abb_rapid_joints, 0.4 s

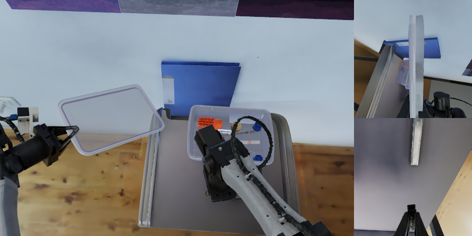R joints 25 91 65 -69 -2 104, 224 -118 91, -10 0 -100, -98 -19 10, 9. L joints 29 78 65 -44 60 -28, 336 251 254, 66 -63 -42, 19 -39 90, 9. Camera 52 -23 919, 43 2 -90, 1 -100 -2
T_ROB_R: MoveAbsJ [24.9,91.4,64.8,-68.6,-2.5,103.6], vmax, fine, tool0;
T_ROB_R: g_MoveTo 9.2;
T_ROB_L: MoveAbsJ [29.0,78.4,65.5,-44.4,60.1,-27.7], vmax, fine, tool0;
T_ROB_L: g_MoveTo 9.0;

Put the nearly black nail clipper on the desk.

T_ROB_R: MoveAbsJ [25.6,90.2,53.8,-53.7,-1.4,104.0], vmax, fine, tool0;
T_ROB_R: g_MoveTo 0.0;
T_ROB_L: g_MoveTo 0.0;
